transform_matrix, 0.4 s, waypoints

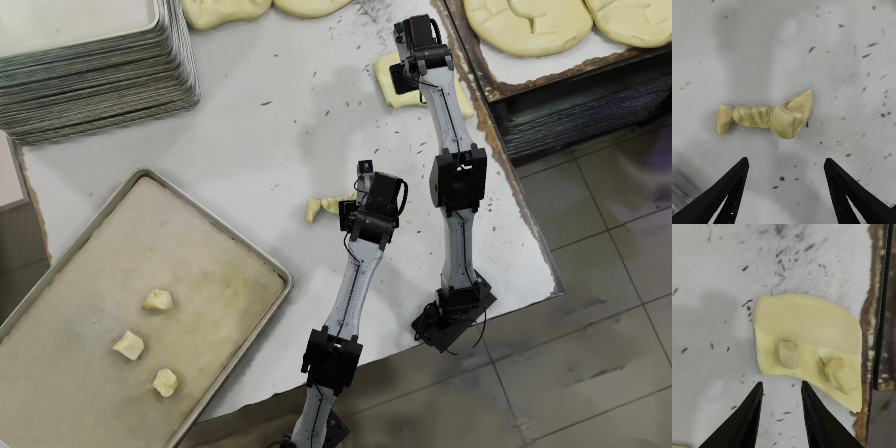R 444 -511 104, 26 -14 -95, -45 -89 1, 42. L 285 -225 111, 31 -23 -92, -62 -79 -1, 78. Camera 96 46 1459, 15 -15 -98, -68 -73 0
right matrix: 0.855 -0.447 0.262 0.444 -0.425 -0.894 -0.139 -0.511 0.297 0.008 -0.955 0.104; gripper: 0.042
left matrix: 0.723 -0.618 0.308 0.285 -0.574 -0.786 -0.229 -0.225 0.384 -0.012 -0.923 0.111; gripper: 0.078

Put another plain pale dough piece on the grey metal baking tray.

right matrix: 0.856 -0.448 0.258 0.444 -0.427 -0.894 -0.136 -0.511 0.291 0.006 -0.957 0.101; gripper: 0.043
left matrix: 0.550 -0.769 0.327 0.300 -0.743 -0.629 -0.230 -0.238 0.382 -0.116 -0.917 0.068; gripper: 0.073
